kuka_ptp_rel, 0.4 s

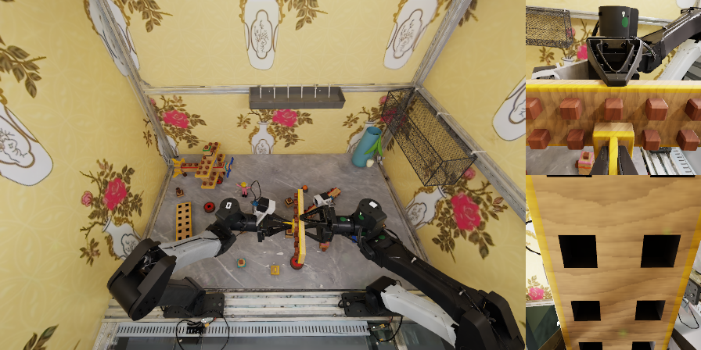R joints 26 53 26 23 -59 90, 175 -56 275, 7 100 -4, -6 -3 -100, 63. L joints -37 76 30 50 58 -6, 180 -9 261, -9 -100 2, -99 9 7, 5. Camera -141 58 882, 65 1 -76, 0 -100 -2

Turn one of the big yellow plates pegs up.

R: PTP_REL {A1 0.14, A2 0.01, A3 0.00, A4 0.03, A5 0.14, A6 0.00}
R: GRIP(22.2)
L: GRIP(0.0)
